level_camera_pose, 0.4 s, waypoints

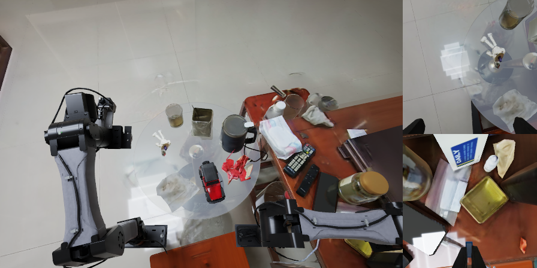R 517 678 47, 39 92 5, 12 0 -99, 6. L -269 599 315, 1 90 44, 100 -1 1, 92. Camera 898, 2 87 48, 100 -2 0
R629670262539592505512500401006 L433650329501590544600499501092

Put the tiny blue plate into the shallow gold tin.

R641682256557582506511499401004
